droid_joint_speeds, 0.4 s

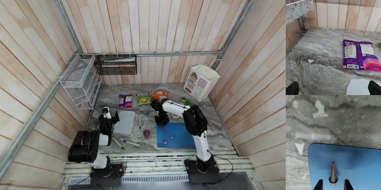R joints 35 124 91 -67 -4 32, 291 -82 31, -19 -2 -98, 5 -100 1, 29. L joints -1 89 14 62 -5 -4, 375 315 119, 97 7 -23, 8 -100 5, 94. Camera -117 61 905, 64 -1 -76, -3 -100 -2

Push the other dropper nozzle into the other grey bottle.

[0.00, 0.02, -0.06, 0.08, 0.00, 0.00, 0.68, 0.00, 0.00, 0.00, 0.00, 0.00, 0.00, 0.00]
